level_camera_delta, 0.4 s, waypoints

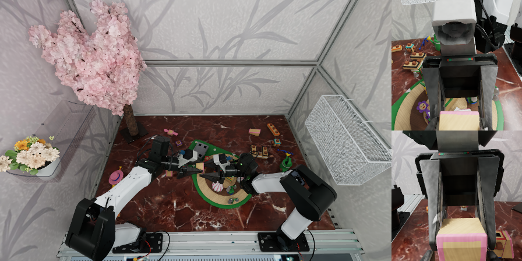R 30 695 365, -100 -2 -1, -1 -4 100, 44. L 19 668 366, 96 27 2, -1 8 -100, 31. Camera 882, 0 77 64, 100 0 0

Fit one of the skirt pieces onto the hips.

R501504500499499498501 L500500500499500501469
